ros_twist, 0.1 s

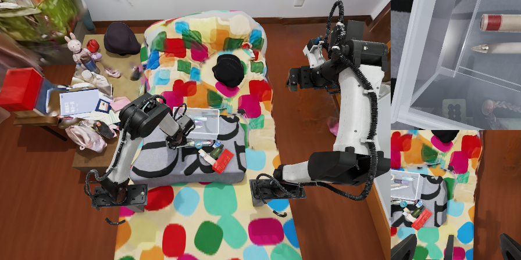R 273 -352 474, 47 1 -88, 1 -100 0, 94. L 292 105 24, 28 7 -96, 18 -98 -2, 36. Camera -174 21 996, 48 -2 -88, -4 -100 0

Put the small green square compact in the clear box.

right_twist: {linear: {x: 0.000, y: 0.000, z: 0.000}, angular: {x: 0.00, y: 0.00, z: 0.00}}
right_gripper: {position: 0.094}
left_twist: {linear: {x: 0.000, y: 0.000, z: 0.000}, angular: {x: 0.00, y: 0.00, z: 0.00}}
left_gripper: {position: 0.035}
